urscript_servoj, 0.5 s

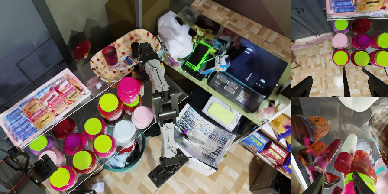R joints -26 121 109 -61 -8 63, 439 -378 213, 31 1 -95, -95 -3 -31, 48. L joints 13 77 99 -84 6 11, 276 236 407, 49 1 -87, 1 -100 -1, 92. Camera -69 16 1231, 35 -29 -89, -64 -77 0
servoj([-0.4515, 2.1201, 1.9020, -1.0703, -0.1379, 1.1050]) # right
rq_move(123) # right
servoj([0.2265, 1.3396, 1.7279, -1.4599, 0.1042, 0.1965]) # left
rq_move(0) # left

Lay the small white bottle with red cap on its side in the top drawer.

servoj([-0.4419, 2.1118, 1.8329, -1.0100, -0.1203, 1.1357]) # right
rq_move(125) # right
